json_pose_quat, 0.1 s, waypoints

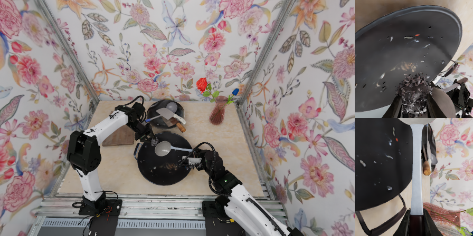R 244 -175 150, 81 37 -45, 50 -4 87, 20. L 313 66 143, -17 -58 -80, 38 -78 50, 31. Camera -124 -72 875, 64 0 -77, 1 -100 1
{"right": {"position": [0.244, -0.175, 0.150], "rotation": [0.229, 0.545, 0.656, 0.470], "gripper": 0.020}, "left": {"position": [0.313, 0.066, 0.143], "rotation": [0.289, 0.934, 0.160, -0.138], "gripper": 0.031}}

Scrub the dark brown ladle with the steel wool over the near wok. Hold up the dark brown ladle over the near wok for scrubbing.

{"right": {"position": [0.244, -0.176, 0.151], "rotation": [0.226, 0.543, 0.656, 0.472], "gripper": 0.000}, "left": {"position": [0.315, 0.065, 0.147], "rotation": [0.291, 0.934, 0.158, -0.134], "gripper": 0.000}}
